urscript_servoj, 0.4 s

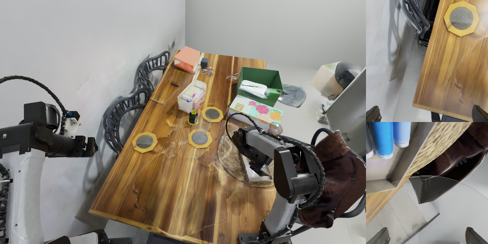R joints 8 108 72 -80 48 -8, 267 -399 110, -19 -78 -60, 54 -59 60, 80. L joints 13 78 98 -85 6 12, 274 353 303, 44 -1 -90, -2 -100 0, 93. Camera -58 12 825, 64 -3 -76, -4 -100 0
servoj([0.1359, 1.8816, 1.2512, -1.3964, 0.8393, -0.1368]) # right
rq_move(37) # right
servoj([0.2204, 1.3549, 1.7030, -1.4756, 0.1077, 0.2142]) # left
rq_move(0) # left

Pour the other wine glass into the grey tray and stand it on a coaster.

servoj([0.1354, 1.8415, 1.4301, -1.3667, 0.7113, -0.1542]) # right
rq_move(149) # right
